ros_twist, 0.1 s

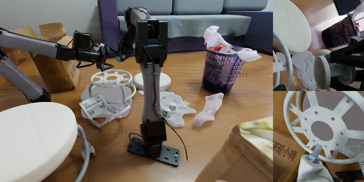R 330 -4 260, 16 52 -84, -70 -54 -46, 40. L 305 27 250, 73 -62 -29, -12 -52 84, 89. Camera -361 -340 488, 81 29 -50, 34 -94 0

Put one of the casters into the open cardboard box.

right_twist: {linear: {x: -0.022, y: 0.026, z: 0.003}, angular: {x: 0.01, y: -0.01, z: 0.07}}
right_gripper: {position: 0.025}
left_twist: {linear: {x: 0.000, y: 0.000, z: 0.000}, angular: {x: 0.00, y: 0.00, z: 0.00}}
left_gripper: {position: 0.087}
